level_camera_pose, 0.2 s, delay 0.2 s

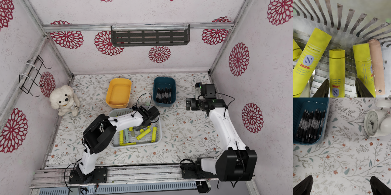R 288 756 464, -2 83 56, 100 -1 5, 90. L -34 919 404, -13 94 32, 91 -2 42, 42. Camera 951, 1 83 55, 100 -1 0
R572689366498583556600499505090 L492730351487594532591498542042

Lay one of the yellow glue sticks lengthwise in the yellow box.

R572689366498583556600499505092 L490734350486595528591501542041
